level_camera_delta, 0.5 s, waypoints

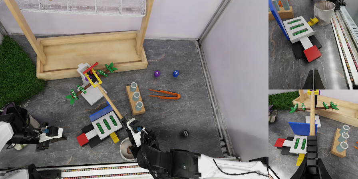R 63 679 152, -52 49 69, 79 -3 61, 20. L -205 772 133, 84 55 5, 6 0 -100, 0. Camera 865, 10 90 43, 99 -11 0

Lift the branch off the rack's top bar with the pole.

R501517499499500503480 L500500500
